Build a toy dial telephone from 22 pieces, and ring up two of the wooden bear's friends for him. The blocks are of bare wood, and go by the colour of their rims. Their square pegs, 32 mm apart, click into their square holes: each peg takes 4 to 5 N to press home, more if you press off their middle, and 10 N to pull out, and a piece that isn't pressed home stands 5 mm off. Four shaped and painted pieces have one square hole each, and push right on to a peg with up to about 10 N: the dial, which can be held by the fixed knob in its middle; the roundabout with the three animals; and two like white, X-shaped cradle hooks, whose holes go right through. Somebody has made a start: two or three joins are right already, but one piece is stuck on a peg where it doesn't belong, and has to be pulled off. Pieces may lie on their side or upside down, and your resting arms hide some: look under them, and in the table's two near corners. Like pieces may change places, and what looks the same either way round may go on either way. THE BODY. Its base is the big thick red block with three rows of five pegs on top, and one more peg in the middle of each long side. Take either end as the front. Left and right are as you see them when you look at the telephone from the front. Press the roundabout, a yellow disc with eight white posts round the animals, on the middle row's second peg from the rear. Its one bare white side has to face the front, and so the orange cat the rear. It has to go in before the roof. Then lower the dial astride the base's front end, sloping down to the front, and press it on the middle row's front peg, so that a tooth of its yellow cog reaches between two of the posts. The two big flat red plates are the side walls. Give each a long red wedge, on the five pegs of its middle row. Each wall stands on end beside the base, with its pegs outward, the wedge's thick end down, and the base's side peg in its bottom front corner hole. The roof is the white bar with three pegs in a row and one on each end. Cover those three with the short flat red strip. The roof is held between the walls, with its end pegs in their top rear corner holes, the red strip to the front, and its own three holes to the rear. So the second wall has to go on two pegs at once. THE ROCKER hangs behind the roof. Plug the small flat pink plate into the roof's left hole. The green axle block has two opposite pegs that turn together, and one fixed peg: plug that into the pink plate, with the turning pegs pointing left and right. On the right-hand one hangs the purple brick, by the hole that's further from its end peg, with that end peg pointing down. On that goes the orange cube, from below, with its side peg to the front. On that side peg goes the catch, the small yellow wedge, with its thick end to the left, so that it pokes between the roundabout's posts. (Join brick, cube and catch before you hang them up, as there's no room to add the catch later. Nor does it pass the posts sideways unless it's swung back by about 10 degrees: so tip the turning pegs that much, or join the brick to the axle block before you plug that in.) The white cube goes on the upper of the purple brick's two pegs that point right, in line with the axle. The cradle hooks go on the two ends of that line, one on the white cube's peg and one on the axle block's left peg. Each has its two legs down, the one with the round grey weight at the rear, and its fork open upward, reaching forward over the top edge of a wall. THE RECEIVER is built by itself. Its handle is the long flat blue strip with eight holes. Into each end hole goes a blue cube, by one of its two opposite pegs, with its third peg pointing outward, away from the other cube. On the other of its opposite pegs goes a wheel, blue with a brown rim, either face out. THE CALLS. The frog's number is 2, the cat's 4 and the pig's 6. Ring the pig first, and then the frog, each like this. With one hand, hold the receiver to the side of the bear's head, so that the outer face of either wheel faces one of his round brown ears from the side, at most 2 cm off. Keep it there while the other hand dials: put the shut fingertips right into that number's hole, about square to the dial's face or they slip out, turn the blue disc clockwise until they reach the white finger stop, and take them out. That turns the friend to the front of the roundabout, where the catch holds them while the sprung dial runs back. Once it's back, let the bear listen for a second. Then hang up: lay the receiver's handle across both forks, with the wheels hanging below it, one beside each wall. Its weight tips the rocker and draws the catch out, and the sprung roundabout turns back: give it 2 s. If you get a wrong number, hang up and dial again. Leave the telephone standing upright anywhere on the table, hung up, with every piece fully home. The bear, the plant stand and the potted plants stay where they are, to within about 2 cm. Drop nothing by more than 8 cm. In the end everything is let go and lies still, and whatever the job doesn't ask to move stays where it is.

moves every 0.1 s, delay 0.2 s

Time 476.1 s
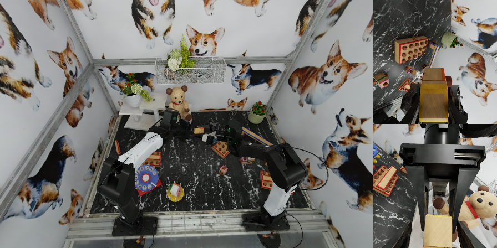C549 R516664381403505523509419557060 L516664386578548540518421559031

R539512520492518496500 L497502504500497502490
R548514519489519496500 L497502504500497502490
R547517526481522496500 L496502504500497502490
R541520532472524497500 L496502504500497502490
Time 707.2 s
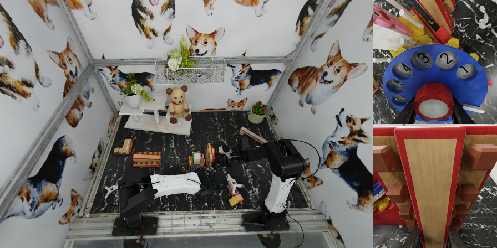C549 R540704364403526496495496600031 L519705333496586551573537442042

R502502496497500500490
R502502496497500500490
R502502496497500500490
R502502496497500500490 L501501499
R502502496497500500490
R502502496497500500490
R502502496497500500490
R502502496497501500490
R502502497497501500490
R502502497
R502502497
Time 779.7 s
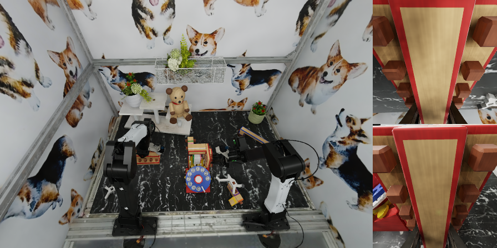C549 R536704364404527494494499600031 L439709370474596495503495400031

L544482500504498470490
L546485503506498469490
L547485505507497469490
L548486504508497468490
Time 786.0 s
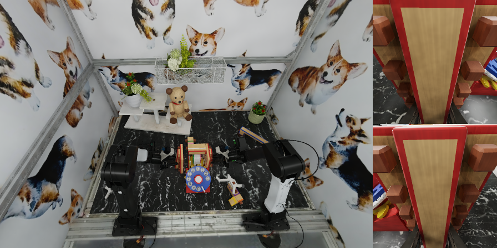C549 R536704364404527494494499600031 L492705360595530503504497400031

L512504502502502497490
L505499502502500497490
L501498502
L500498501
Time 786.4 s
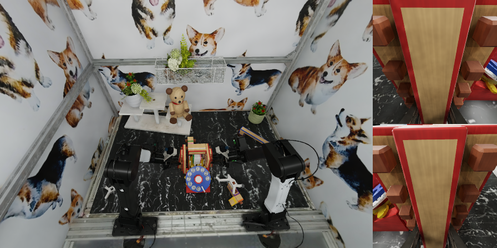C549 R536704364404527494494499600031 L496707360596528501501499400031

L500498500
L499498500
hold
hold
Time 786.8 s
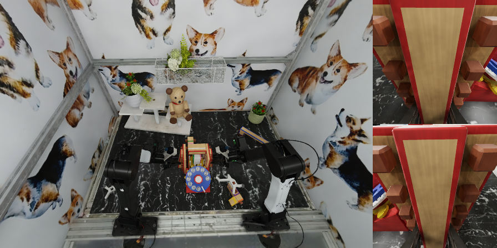C549 R536704364404527494494499600031 L496707361596528502502499400031

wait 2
L500498500
L501498499
L500498500
L500498500
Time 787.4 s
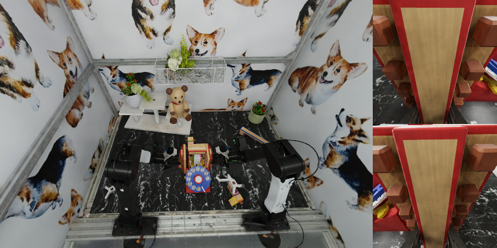C549 R536704364404527494494499600031 L496707360596528502502499400031

L500498500
L500498500
L500498500
L500498500
L501498500
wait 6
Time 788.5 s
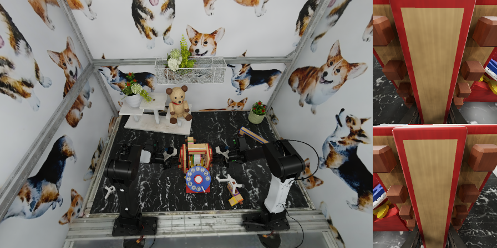C549 R536704364404527494494499600031 L496707361596527502502499400031

hold
L502499499
L504499499
L506499500
L508499501
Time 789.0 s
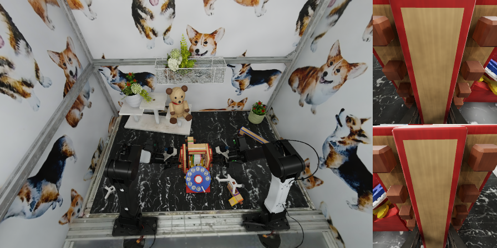C549 R536704364404527494494499600031 L496707361596527502502500400031

L506499501
L505499501
L503499501
L502499501
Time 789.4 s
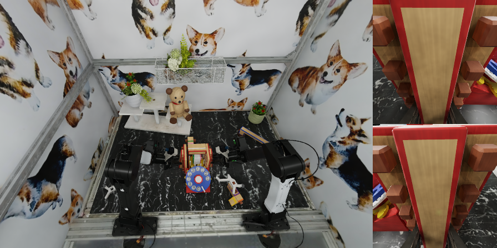C549 R537704364404527494494499600031 L498707360596527502502500400031

L502499501
L502499501
L502499501
L502499501
L502499501
L502499501
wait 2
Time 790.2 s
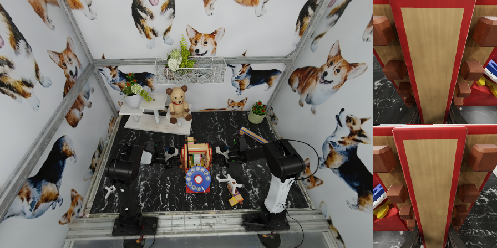C549 R537704364404527494494499600031 L498707360596527502502500400031

hold
R498495497499498503490 L503503502502500502490
R497490495498497505490 L506506503503499504490
R494489493498496505490 L508505501503500504490
R492488491499494506490 L510503500504502503490
R489486489500493506490 L512502497504503502490
R486485487500491507490 L514501495505505501490
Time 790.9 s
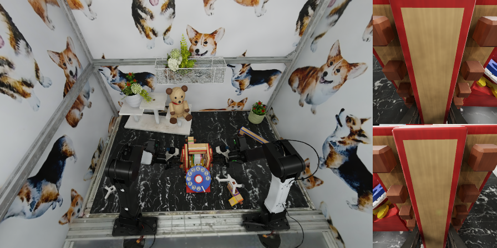C549 R537704364404527495494499600031 L499707361596527502503500400031

R484483485500490507490 L516499494505505501490
R481482484501489508490 L518498493506506500490
R480483481499488508490 L520496493509508500490
R478483477496488508490 L521494493512509499490
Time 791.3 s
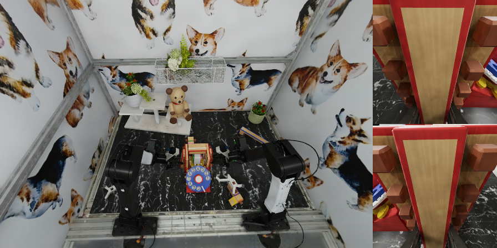C549 R537704364404527495494499600031 L499707361596528502502500400031

R478485476493488508490 L520493495514508499490
R479486474491488507490 L521491497517509499490
R479487473488488507490 L521490498519509499490
R480489471485489506490 L522489500522509499490
R480488471485489506490 L522489500522509499490
R480488471486489506490 L521489500522509499490
R483487480493490507490 L515495498513506500490
R487485489500492507490 L509502496503503501490
R491487491499494506490 L505503499503501502490
R495489494498496505490 L501505501502500503490
R499491496498498504490 L496507503502498504490
R503493498497500503490 L492509505501496504490
R502493498497499503490 L493509505501496504490
R501493497497499503490 L493509504501496504490
R501493497497499503490 L495509503501497504490
R501493497497499503490 L495509503501497504490
R499497498498499502490 L498504501500499502490
R498500498500499500490 L501499498500501500490
R498500498
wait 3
R499500500500500500518 L499500500500500500514
R499500500500500500518 L499500500500500500511
R499500500500500500516 L499500500500500500510
R500504500498501498500
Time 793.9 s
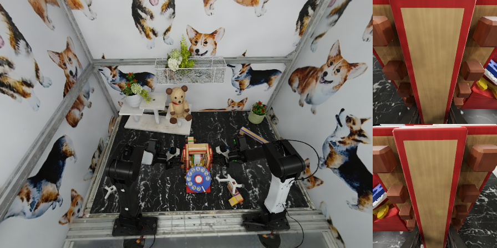C549 R537704364404526494493498600039 L500707360596527502502500400036

R500504500498502498500
R500504500498502498500
R500504500498501498500
R500504500498501498500
R503503500498501498500 L497500501
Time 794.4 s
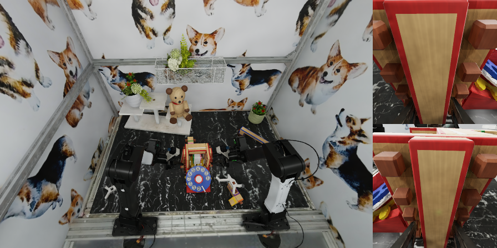C549 R537703364403525494493496600047 L500706360596527501501499400042

R506503500498501498500 L495500501
R511501501497502497500 L491498501
R515500500496501497500 L487497502
R521499500496502497500 L481495502
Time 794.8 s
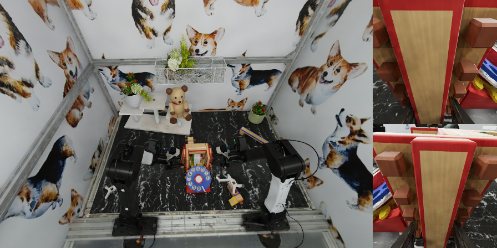C549 R537703364403525494492495600047 L500707360596527500501498400042

R525502499495503496500 L478494501
R522503493487504491500 L479491499
R517501489481504486500 L482490497
R511498485476505482500 L491485495
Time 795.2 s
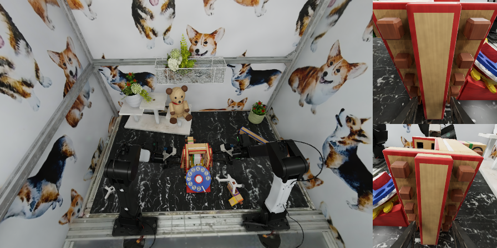C549 R542699365403523494492492599048 L494706361596527501502499400042

R510499482473506478500 L500481495
R510503477470507475500 L504482496
R511506475467508474500 L505484498
R511506471467508473500 L503492499
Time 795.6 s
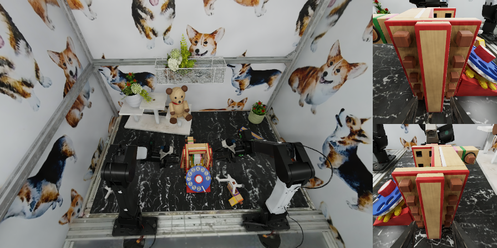C549 R543692365405530494495503600048 L492701360596527501501500400042

R513505469467508472500 L502496499
R515504467468509471500
R516503465468509470500
R518505463469510470500
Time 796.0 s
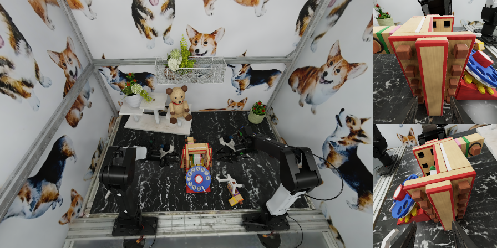C549 R543688361410544491501524597048 L492699360596527501501501400042

R520505462469510469500
R522507461470511469500
R523507462472511468500
R525508462473511467500
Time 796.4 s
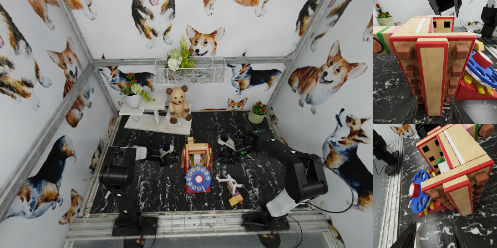C549 R544684354419557486514542590048 L492698360596527501501500400042

R526508463474511467500
R527509465476511466500
R528510466477511466500
R529510468479512465500
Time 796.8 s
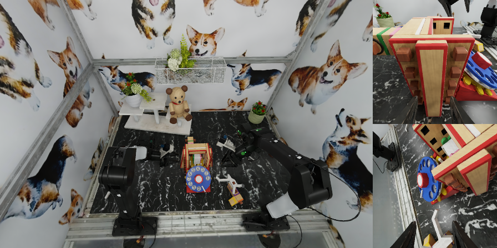C549 R546682347431569480530553579048 L493698360596527501501500400042

R530511471481513464500
R531512474483513464500
R531512477485513463500
R531513480487514463500
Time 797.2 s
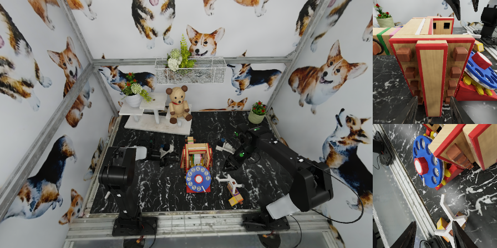C549 R548683341445580474548555568048 L493698360596527501501500400042

R531514483489514462500
R531516487491514462500
R531516490492515461500
R531517492494515461500
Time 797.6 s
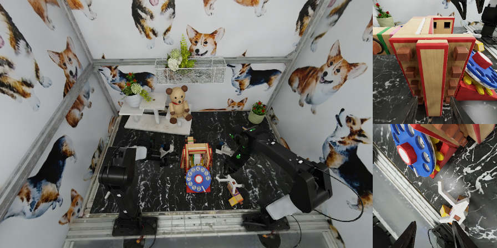C549 R550684337462588472567547558048 L492698360596527502502500400042

R532516493496515461500
R532514495498514463500
R532512497500513465500
R531513497501511469500
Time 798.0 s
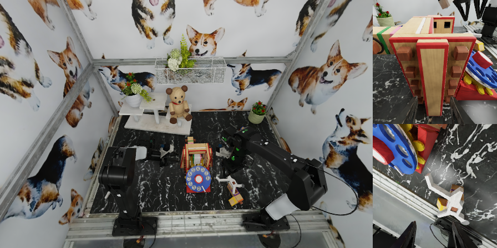C549 R552688336481594473582531548048 L492698360596527502502500400042

R530515496501509472500
R528517495500506477500
R528520493498504480500
R527519493497503482500
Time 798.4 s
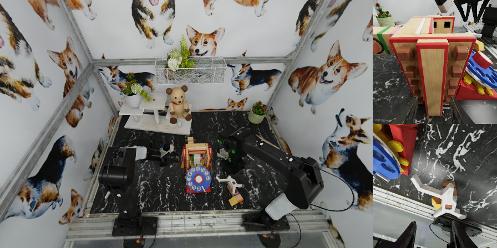C549 R554690336492597476590517541048 L492698360596527502502500400042

R525514494498501484500
R523510496498500485500
R523510495498500485500
R523509495497500485500
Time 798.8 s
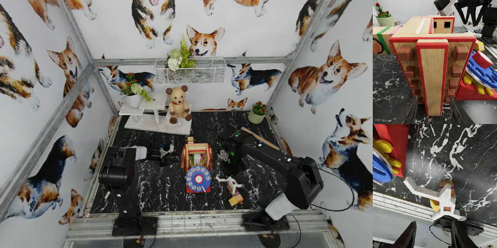C549 R555692335495597477592513537048 L492698360596527502502500400042

R524509494497500485500
R524509494497500485500
R524509494497500485500
R524509494497500485500
R524509494497500485500
R524509494497500485500
R522508494497499486500
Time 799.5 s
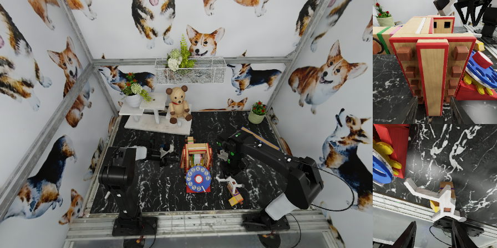C549 R555692336496597477592513537048 L492698360596527502502500400042

R518504496498499489500
R512501498499499493500
R509500499500499495500
R508500499500499495500
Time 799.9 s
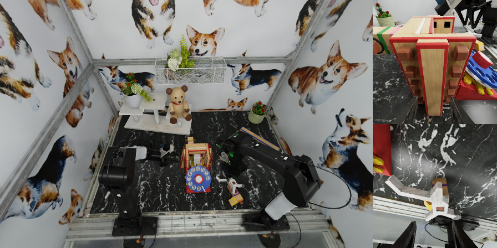C549 R558695334503597475593506537048 L492698360596527502502500400042

R508500499500499495500
R508500499500499496500
R507500499500499496500
R507500499500499496500
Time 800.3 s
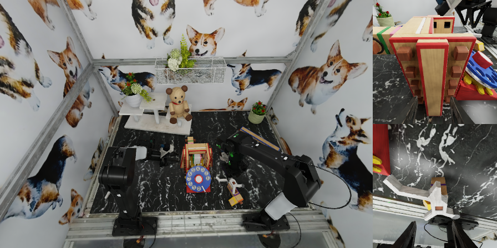C549 R558695334504597475593506537048 L492698360596527502502500400042

R507500499500499496500
R507500499500499496500
R507500499500499496500
R506500499500499496500
R505500499
R503500500
hold
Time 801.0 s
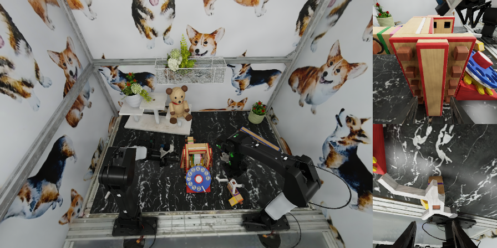C549 R560695334506597475593504537048 L492698360596527502502500400042

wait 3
R501506499
R501512498501500501500
R501517497
R500517499502500502500
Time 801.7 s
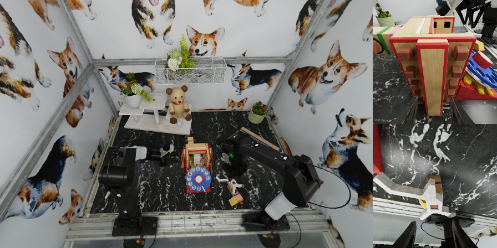C549 R561696333509596474593502537048 L492698360596527502502500400042

R497512502504499503500
R496509504504499504500
R496508504504499504500
R496507503504500504500
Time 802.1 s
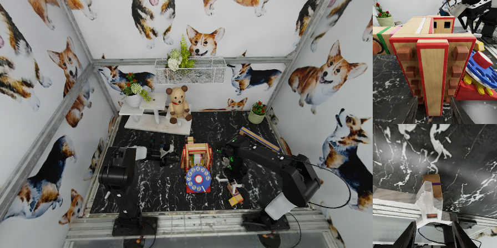C549 R562701331510595471593501538048 L492698360596527502502500400042

R497507503504500504500
R496506503504499504500
R496504503504499504500
R497501503504499503500
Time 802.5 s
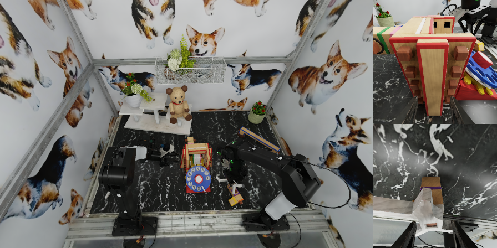C549 R563704330511595471593501538048 L492698360596527502502500400042

R496499503504499503500
R496498503504499503500
R496498504504500503500
R497498504503500503500
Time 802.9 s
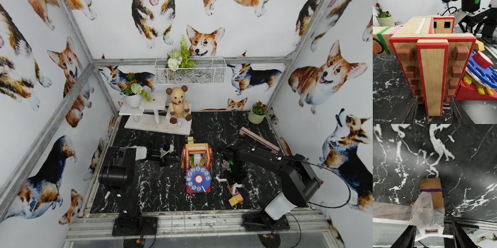C549 R563705330511595472592501538048 L492698360596527502502500400042

R497497504504500503500
R497497504504500503500
R497497504503500503500
R497497504503500503500
R497497504503500503500
R497497504503500503500
R497497504504500503500
R497497504503500503500
R497498503503500503500
R498499502
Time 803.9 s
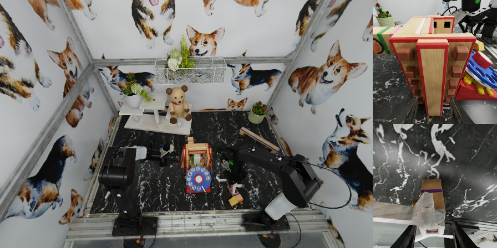C549 R563705330510596473592501538048 L492698360596527502502500400042

R498499501
hold
hold
hold
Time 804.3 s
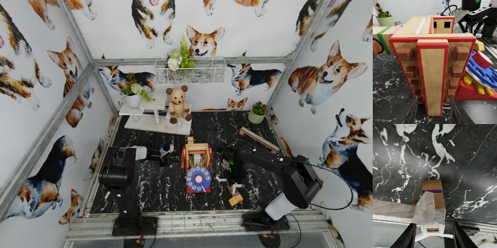C549 R562705330509596474592502538048 L492698360596527502502500400042

R499500501501500501460
R499500501501500501460
R499500501500500501472
R499500501500500501476
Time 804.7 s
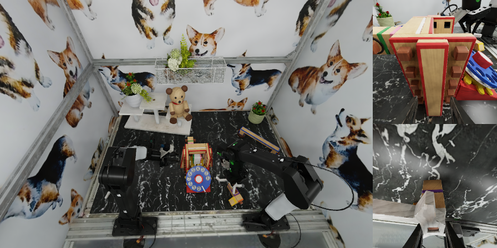C549 R562705330508596474592502538027 L492698360596527502502500400042

R499500501500500501476
R499500501500500501476
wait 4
R499493501 L499496508
R499486501 L499491515
R499473501 L496482527499500500490
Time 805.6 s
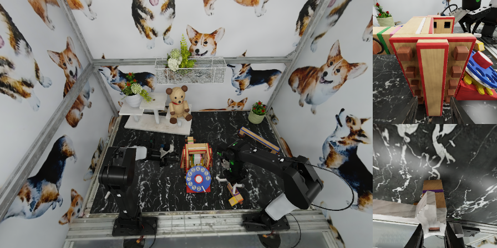C549 R562705330508596474592502538026 L492698360596527502502500400042

R499459502 L494480533497500500490
R499449513502498504490 L492480533494500500487
R501445522503497508490 L489480530492500500492
R506450527504496509490 L491487519491500499494
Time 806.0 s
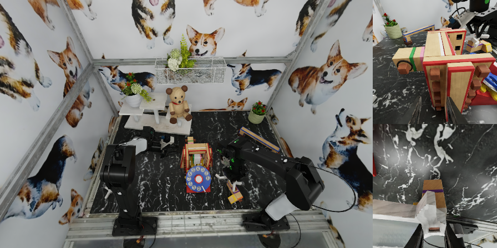C549 R561698332506597477592503538026 L493689371596527502501506400031

R508456526505495510490 L496494510491500499500
R507462523504493510490 L500501503490500499500
R504473513502494507490 L500505502491500499500
R504473516504493508490 L502507502493500499500
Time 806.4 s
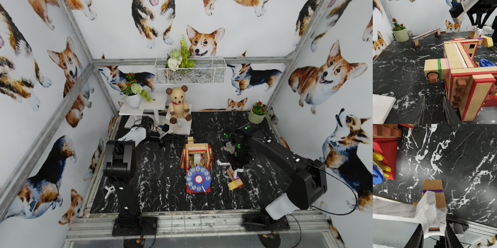C549 R562685342498599484592508539026 L491682380596528503501507400023

R505472519505492508490 L504509500493500499500
R508467527507493510490 L506511499493500499500
R504475521506494508490 L505511499494500499500
R502478521505490510490 L505511499495500499500
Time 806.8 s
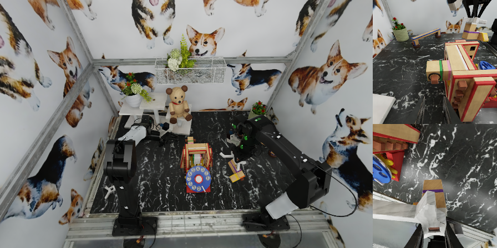C549 R565674349490599492589513544026 L492681381596528502501504400023

R501477522505486512490 L503512498495500499500
R500478522505488511490 L502513498495499499500
R497479523507485513490 L501512497495500499500
R493482521507481515490 L501511497495500499500
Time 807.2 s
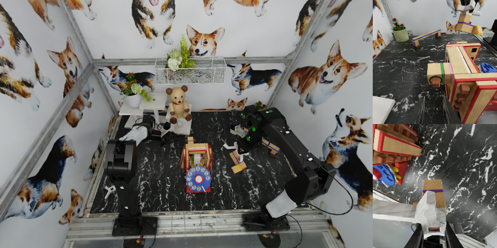C549 R568666357481598498585517550026 L493681381596527502501504400023

R491483523507479518490 L500509497496500499500
R489483526508478519490 L500509497496500499500
R485485523509476520490 L500509497496500499500
R481486521509476521490 L500509496495500499500
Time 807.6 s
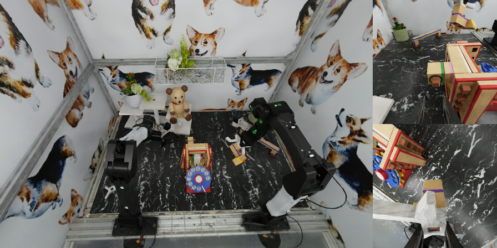C549 R569661363470595502574522563026 L493681381596527502502503400023

R480487518509476522490 L500509496495500499500
R480487519510477522490 L500509496495500499500
R480488519510478523490 L500510496495500499500
R480488518511479523490 L500510496495500499500
